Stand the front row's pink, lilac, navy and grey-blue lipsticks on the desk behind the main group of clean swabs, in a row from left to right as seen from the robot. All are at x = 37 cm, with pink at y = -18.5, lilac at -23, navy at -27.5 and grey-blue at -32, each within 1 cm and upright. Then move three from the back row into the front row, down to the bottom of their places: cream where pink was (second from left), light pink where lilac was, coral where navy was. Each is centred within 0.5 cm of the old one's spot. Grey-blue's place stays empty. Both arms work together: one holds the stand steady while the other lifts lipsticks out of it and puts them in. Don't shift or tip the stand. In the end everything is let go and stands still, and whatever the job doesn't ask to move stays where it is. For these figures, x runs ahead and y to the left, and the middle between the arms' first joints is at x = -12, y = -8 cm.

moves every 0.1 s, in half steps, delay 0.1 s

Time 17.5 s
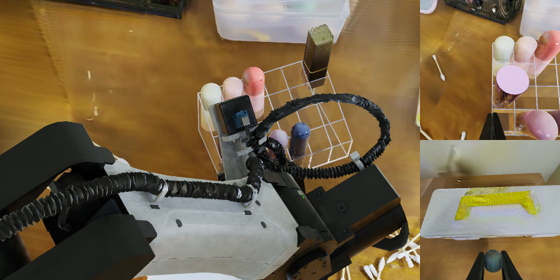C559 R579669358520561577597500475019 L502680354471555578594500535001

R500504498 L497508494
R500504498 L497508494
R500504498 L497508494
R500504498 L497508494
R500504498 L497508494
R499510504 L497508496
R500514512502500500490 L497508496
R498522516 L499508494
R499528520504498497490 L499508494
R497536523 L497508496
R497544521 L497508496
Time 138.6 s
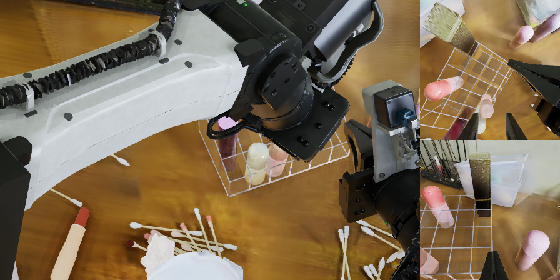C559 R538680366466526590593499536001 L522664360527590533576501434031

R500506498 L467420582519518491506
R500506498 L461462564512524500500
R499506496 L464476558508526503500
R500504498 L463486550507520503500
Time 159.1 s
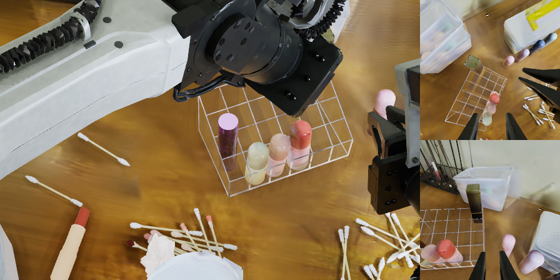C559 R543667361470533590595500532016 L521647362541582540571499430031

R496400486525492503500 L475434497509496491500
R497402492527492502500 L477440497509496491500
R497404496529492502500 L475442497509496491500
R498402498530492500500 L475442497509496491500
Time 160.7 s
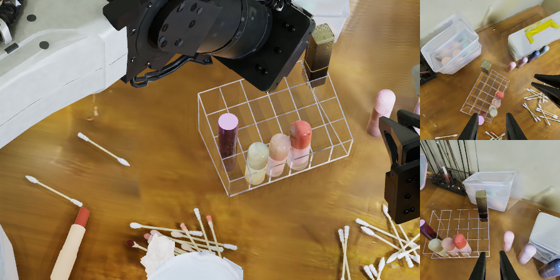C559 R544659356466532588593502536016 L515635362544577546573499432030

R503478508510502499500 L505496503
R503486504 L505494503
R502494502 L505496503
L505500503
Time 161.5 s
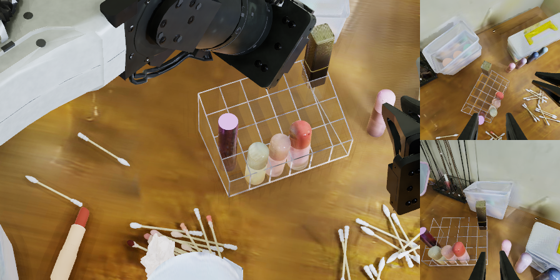C559 R544656357466527590593499536016 L516634362545576547573499432030

L502506502
L502506502
L502506502
L502506502
L502506502
L502506502
L502506502
L502504500
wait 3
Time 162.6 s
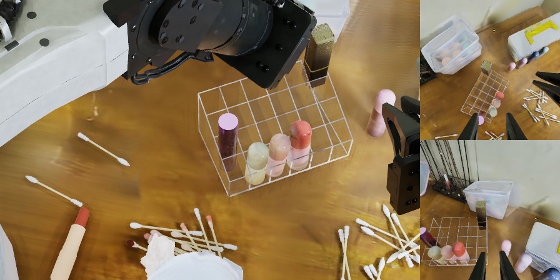C559 R544656357466527590593499536016 L516634362545576547573499432030

hold
hold
hold
hold
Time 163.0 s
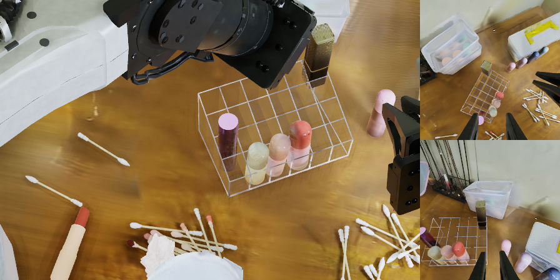C559 R544656357466527590594499535016 L516634362545576547573499432030

done
